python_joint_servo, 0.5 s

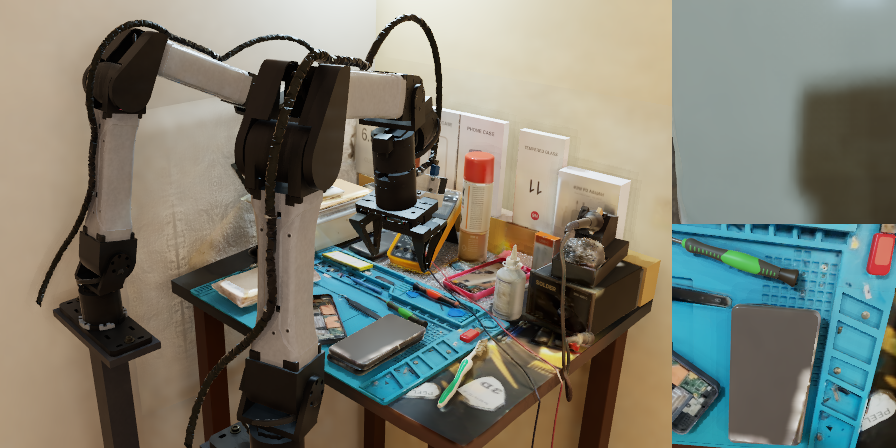R joints 20 95 83 -71 1 10, 308 -120 151, 14 3 -99, 17 -98 0, 85. L joints 2 101 76 -51 -19 9, 371 301 103, 22 33 -92, -3 -94 -35, 92. Camera -397 -781 592, 61 70 -38, 75 -66 0
right.servo_j([0.357, 1.650, 1.451, -1.231, 0.024, 0.180])
right.gripper.move(0.085)
left.servo_j([0.042, 1.760, 1.327, -0.891, -0.330, 0.155])
left.gripper.move(0.092)

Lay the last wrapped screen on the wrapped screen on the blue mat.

right.gripper.move(0.084)
left.servo_j([0.063, 1.790, 1.291, -0.851, -0.300, 0.180])
left.gripper.move(0.093)
